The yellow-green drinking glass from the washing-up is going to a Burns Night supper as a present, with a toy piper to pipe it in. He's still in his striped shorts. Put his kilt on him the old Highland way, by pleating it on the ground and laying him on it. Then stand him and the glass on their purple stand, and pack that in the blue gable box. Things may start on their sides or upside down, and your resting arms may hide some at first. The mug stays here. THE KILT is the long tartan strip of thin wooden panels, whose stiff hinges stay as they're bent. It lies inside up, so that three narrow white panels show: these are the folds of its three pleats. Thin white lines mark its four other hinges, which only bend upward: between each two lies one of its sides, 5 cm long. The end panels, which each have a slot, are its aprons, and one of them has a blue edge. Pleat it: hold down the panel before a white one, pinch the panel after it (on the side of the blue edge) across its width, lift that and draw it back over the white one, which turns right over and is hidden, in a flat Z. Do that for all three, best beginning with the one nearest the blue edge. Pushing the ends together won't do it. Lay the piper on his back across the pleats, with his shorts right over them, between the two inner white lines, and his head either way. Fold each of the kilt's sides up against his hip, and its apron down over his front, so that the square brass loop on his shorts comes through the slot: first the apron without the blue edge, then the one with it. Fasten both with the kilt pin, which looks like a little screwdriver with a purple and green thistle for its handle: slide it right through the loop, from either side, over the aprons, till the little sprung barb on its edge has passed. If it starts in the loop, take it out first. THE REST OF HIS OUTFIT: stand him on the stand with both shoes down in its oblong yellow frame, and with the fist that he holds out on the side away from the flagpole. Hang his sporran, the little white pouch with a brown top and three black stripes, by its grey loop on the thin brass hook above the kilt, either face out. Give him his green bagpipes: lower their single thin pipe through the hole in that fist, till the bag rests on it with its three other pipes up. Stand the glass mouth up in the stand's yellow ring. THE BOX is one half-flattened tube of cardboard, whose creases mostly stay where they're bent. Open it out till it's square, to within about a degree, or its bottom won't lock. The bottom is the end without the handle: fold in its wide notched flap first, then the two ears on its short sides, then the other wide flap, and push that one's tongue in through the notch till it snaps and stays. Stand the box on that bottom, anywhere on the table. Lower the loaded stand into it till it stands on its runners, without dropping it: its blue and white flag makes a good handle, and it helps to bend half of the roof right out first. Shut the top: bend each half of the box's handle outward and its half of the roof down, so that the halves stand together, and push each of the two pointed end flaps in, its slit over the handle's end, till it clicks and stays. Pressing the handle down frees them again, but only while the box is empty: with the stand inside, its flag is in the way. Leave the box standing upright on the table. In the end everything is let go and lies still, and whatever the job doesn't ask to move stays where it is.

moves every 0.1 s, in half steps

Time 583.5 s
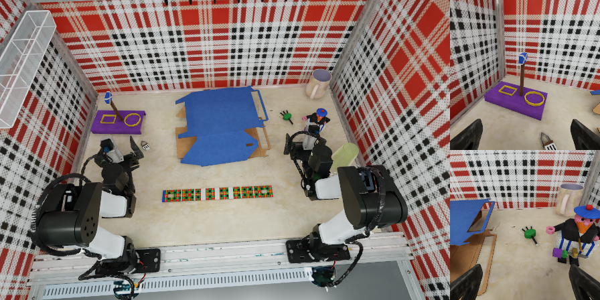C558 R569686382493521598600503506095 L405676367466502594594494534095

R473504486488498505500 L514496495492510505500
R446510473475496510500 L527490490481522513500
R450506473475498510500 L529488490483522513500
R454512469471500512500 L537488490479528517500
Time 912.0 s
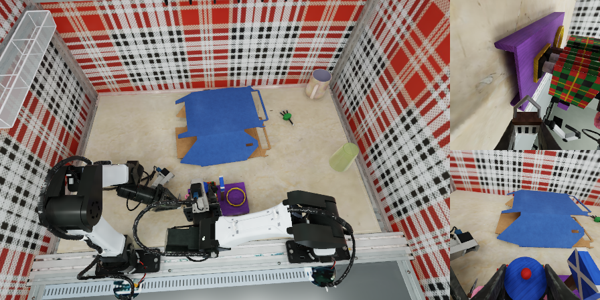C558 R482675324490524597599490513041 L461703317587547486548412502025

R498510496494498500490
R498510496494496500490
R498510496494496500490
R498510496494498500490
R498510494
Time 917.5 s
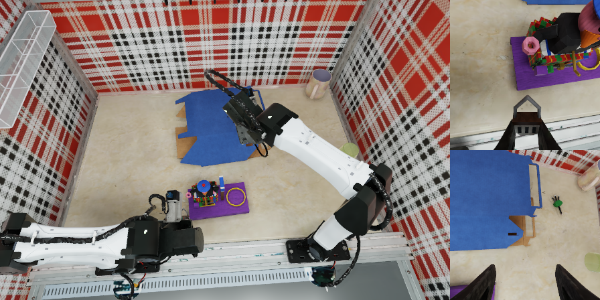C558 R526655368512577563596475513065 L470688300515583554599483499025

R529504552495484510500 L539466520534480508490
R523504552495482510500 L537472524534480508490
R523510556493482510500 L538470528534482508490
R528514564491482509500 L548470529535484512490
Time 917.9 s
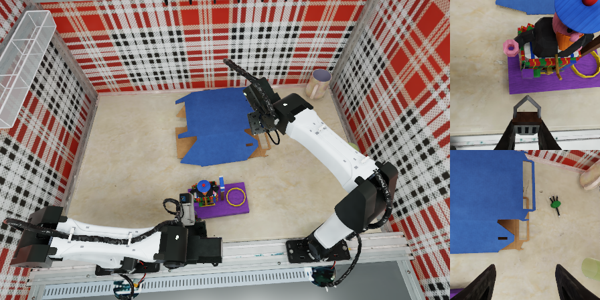C558 R534657375508581558596478516065 L477688301502579561600492506025

R522514560493484510500 L540474527533488510490
R518510561493482510500 L535476524533488510490
R518506563493482510500 L530476526533490512490
R528506572489482509500 L538476526533490516490
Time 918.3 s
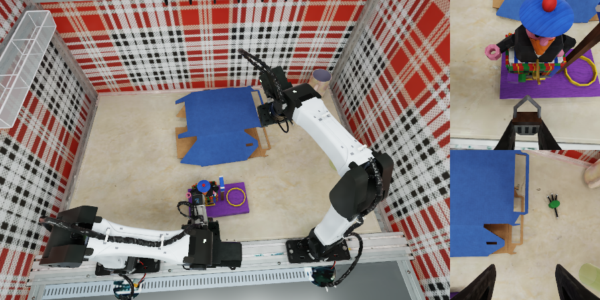C558 R542661384505585552597482519065 L483688303493574567599499512025

R524508558492484505500 L530478526531492514490
R525518552490484505500 L514482529526496508490
R525522550488482507500 L500484534522500503490
R532524560487482509500 L496488540520502501490
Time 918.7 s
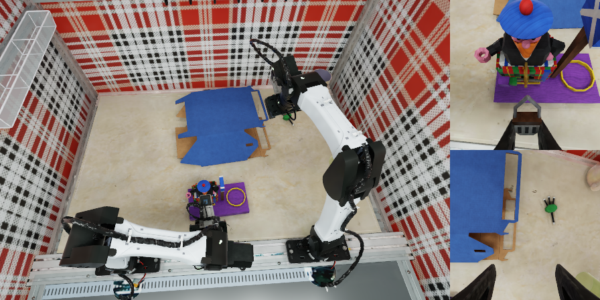C558 R549665395502589545596486523065 L485689305488571570599502515025

R527520548492486507500 L496490538518502501490
R523530542496484508500 L498488530518504501490
R519536543501482510500 L505482522518504499490
R521542555505480512500 L503480520518504499490
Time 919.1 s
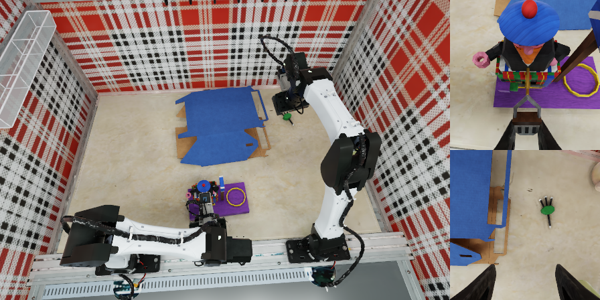C558 R556671401498591541596490527065 L485690306488571570599502515025

R517534555509484511500 L501480518518504499490
R519546555511484511500 L501480516516504501490
R513554553515482511500 L501482512514504501490
R516568557515480513500 L501484510512502501490
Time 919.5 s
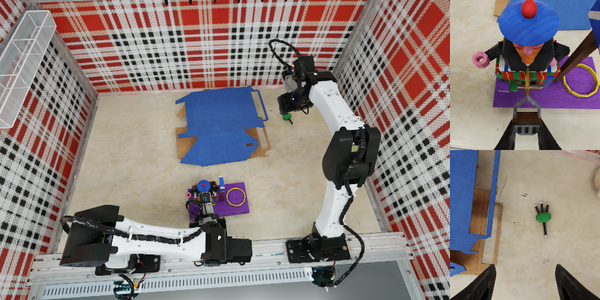C558 R561678405494591542595493529065 L485690306488571570599502515025

R513556553515482511500 L501484510512502501490
R514554557517482511500 L501484510512502501490
R512554557519480511500 L501484510512502501490
R516562561519480513500 L501484510512502501490
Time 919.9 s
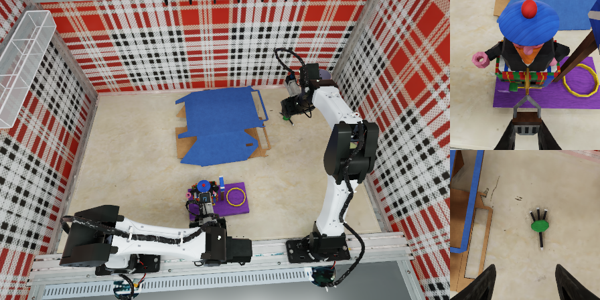C558 R566689412488589545594496533065 L485690306488570570599502515025

R513554551517482511500 L501484510512502501490
R513550551517484511500 L499484510512502503490
R507538549519482509500 L500488508508502502490
R505532550521482509500 L500490506506502500490
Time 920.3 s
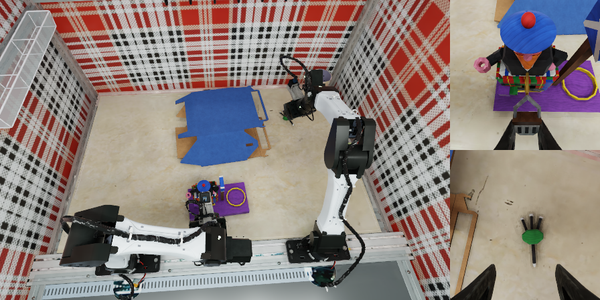C558 R569696417484587547593498536065 L485689307488569572599502515025

R505530544519484509500 L502492504
R504526538517486509500 L502492504
R500520532516488507500 L502492504
R498516528514488507500 L502492504
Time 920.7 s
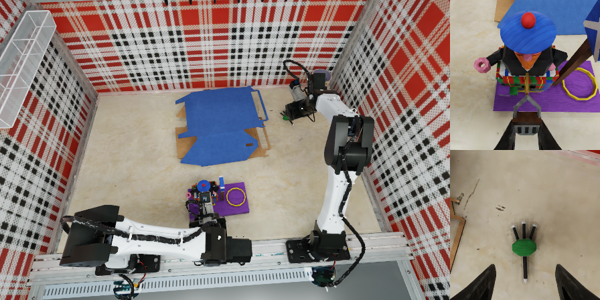C558 R571701421481585550592498538065 L485689307488568572599502515025

R497514524514488507500 L502492504
R497508520512490505500 L502492504
R495502518512490505500 L500494502
R489500509508492504500 L500496500
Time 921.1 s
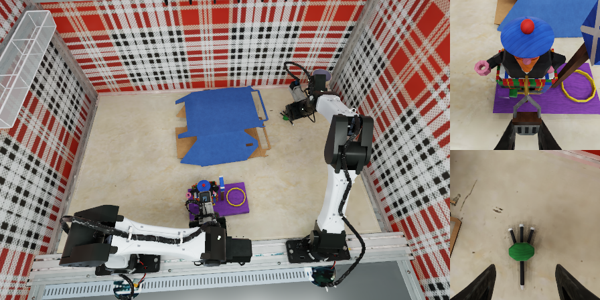C558 R572702422479584551592499540065 L485688308488567573599501514025

R486502503504494504500
R484502497502496506500
R482504495500496506500
R486504495502496506500
R488504497502496506500
R488502497502496504500
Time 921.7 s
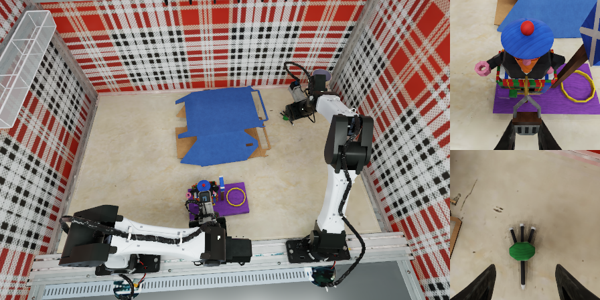C558 R572703422479584550592499539065 L485688308489567573599501514025

R488500499502496504500
R488500499502496504500
R488500499502496504500
R488500499504496504500
R488500501504496504500
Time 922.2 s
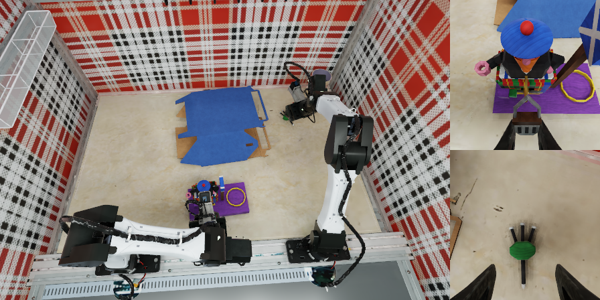C558 R572703422479584550592500539065 L485688308489567573599501514025

R490500499504496504500
R490498501504496504500
R490498501504496504500
R490496503504496504500
R490496503504496504500
R479516509506490506500 L498508508502502500490
R469536514505486508500 L495514516504506500490
R471536514506486506500 L495516514504506500490
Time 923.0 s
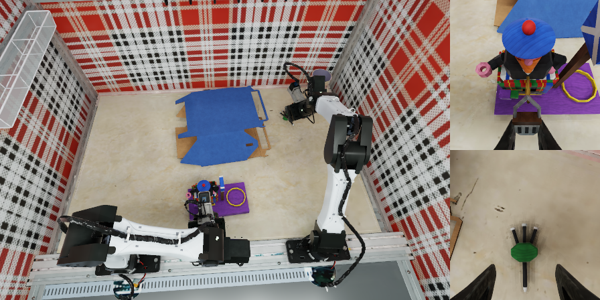C558 R571705422477584549592501540065 L484688308489566574599502512025

R480532525508494502500 L501518514504506498490
R494516536512502499500 L505518514502504496490
R498502536514502499500 L505516514
R498506536512502499500 L503520516
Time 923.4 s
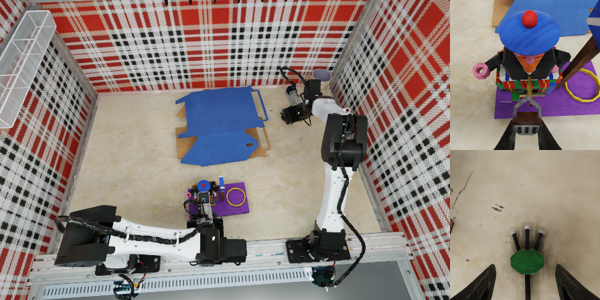C558 R570711423478584549592501540065 L484691309491566575600503509025

R494508536512500501500 L505524516500498498490
R494506534512498501500 L503524514
R492506530512498501500 L503522514
R492504528512498501500 L501526514
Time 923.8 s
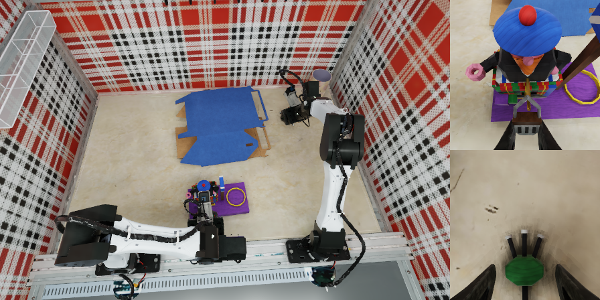C558 R570713425478584549592501540065 L484692310492566575600502509025

R492500528512498501500 L499526514
R492496526512498501500 L501522512
R493492524510498501500 L503518508
R495492518508498500500 L504514504
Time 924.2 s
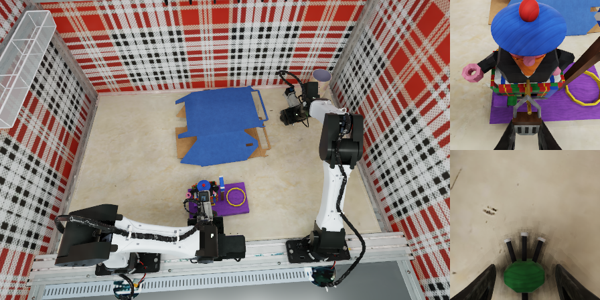C558 R569714425478584549592501540065 L484693311492566575600501509025

R495494512506496500500 L502512502498498500490
R496498504 L504510498496498500490
R496498502504496500500 L504510498
R496498502 L504510498
R496498502 L504510500
R496498502 L504510500
R496498504 L504510500
R496498502 L504510498
R496498504 L504510498
R496498504 L504510498
R496496504 L504510498
R496496504 L504510498
R498496504 L504508498
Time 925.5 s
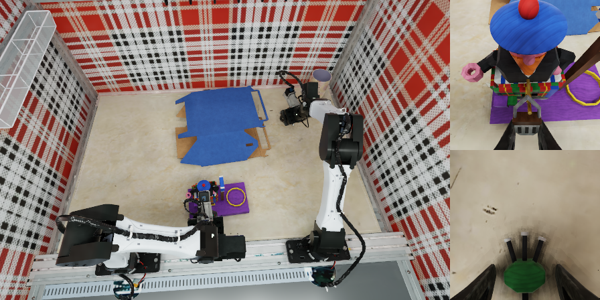C558 R569715425478584549592501540065 L484693311492566575600502509025

R496494506 L504506498
R496494506 L504506498
R496494506 L504506498
R496494506 L504506498
R498494506 L504506498
R496494506 L504506498
R496496504 L504506500
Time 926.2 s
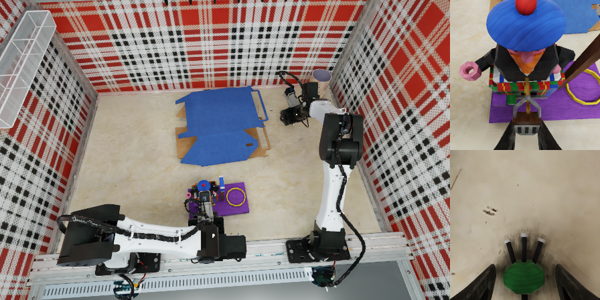C558 R569715426478584550592500540065 L484694310492566574600502509025

R498496502 L502504500
R496496502
R496496502
R496496502
R496496502
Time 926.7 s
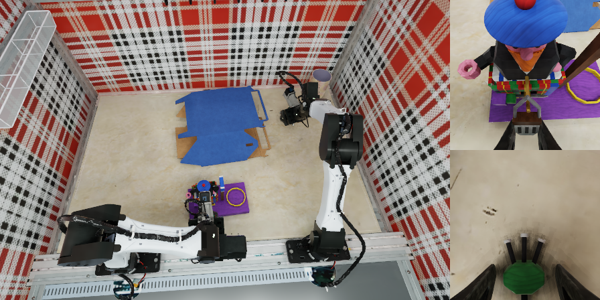C558 R569715426478584550591500540065 L484694310491567574600502510025

R496496502502498502460 L500506504500500500490
R496496502502498502460 L498512504500500502490
R496496502502498502477 L498512504
R498496502502498502488 L496510502
